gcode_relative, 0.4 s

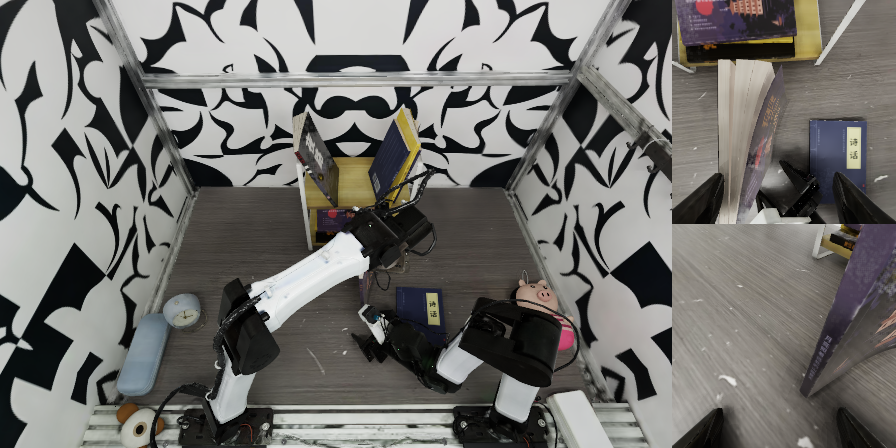R 228 -18 18, 66 58 -48, 70 -70 13, 79. L 307 -36 223, 49 -8 -87, -10 -99 4, 77. Camera -120 67 891, 62 -1 -78, -1 -100 0

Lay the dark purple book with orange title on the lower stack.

T1 G91 G1 X16.2 Y4.0 Z27.7 A2.5 B-6.8 C-16.8 S70.3
T2 G91 G1 X-0.4 Y0.3 Z0.3 A0.0 B0.0 C-0.1 S75.5
